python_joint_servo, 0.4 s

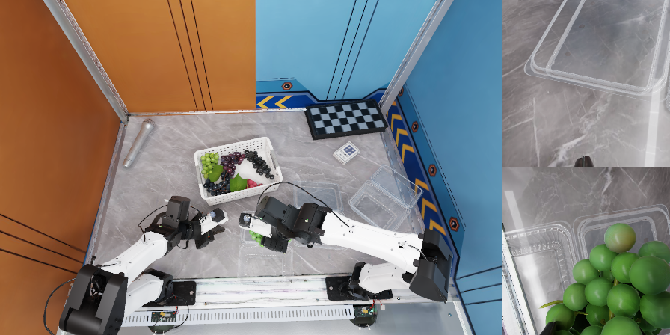R joints 62 78 62 -50 -4 -11, 136 -20 145, 13 37 -92, 96 -27 3, 44. L joints -18 66 19 -10 41 42, 188 126 58, 18 -75 -64, -96 -27 5, 0. Camera -107 22 976, 50 0 -86, -3 -100 -1
right.servo_j([1.089, 1.361, 1.085, -0.865, -0.061, -0.189])
right.gripper.move(0.044)
left.servo_j([-0.323, 1.159, 0.334, -0.175, 0.711, 0.733])
left.gripper.move(0.000)

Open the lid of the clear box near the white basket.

right.servo_j([1.349, 1.142, 0.919, -0.849, -0.039, -0.113])
right.gripper.move(0.039)
left.servo_j([-0.354, 1.192, 0.374, -0.139, 0.751, 0.756])
